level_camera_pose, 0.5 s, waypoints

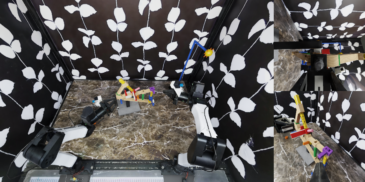R 182 595 484, -86 19 48, 46 -12 88, 0. L -140 680 467, 70 -4 71, -2 -100 -3, 40. Camera 892, 1 77 64, 100 -1 0
R546649371414519548546488588000 L465670367570496571498400497040

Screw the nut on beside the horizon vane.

R545649371414519548546488588000 L464671366571497570498400497057
